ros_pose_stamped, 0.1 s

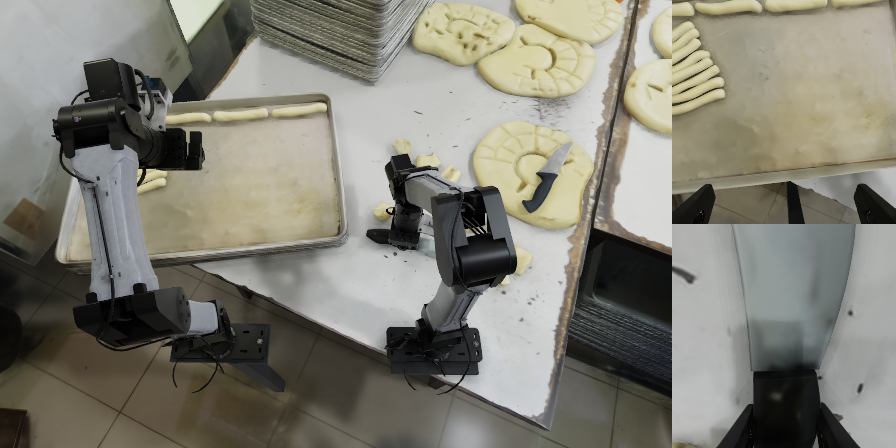R 249 -182 16, -2 -5 -100, -98 21 1, 41. L 274 274 316, 47 0 -88, 1 -100 1, 94. Camera -174 -36 925, 46 2 -89, 1 -100 -1
right_pose: {position: {x: 0.2493, y: -0.1821, z: 0.0164}, orientation: {x: 0.627, y: -0.778, z: 0.014, w: 0.026}}
right_gripper: {position: 0.0409}
left_pose: {position: {x: 0.2739, y: 0.2738, z: 0.3159}, orientation: {x: 0.971, y: 0.005, z: 0.240, w: 0.003}}
left_gripper: {position: 0.0942}

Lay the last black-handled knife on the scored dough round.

right_pose: {position: {x: 0.2495, y: -0.1820, z: 0.0168}, orientation: {x: 0.627, y: -0.778, z: 0.014, w: 0.026}}
right_gripper: {position: 0.0334}
left_pose: {position: {x: 0.2739, y: 0.2737, z: 0.3160}, orientation: {x: 0.971, y: 0.005, z: 0.240, w: 0.004}}
left_gripper: {position: 0.0946}
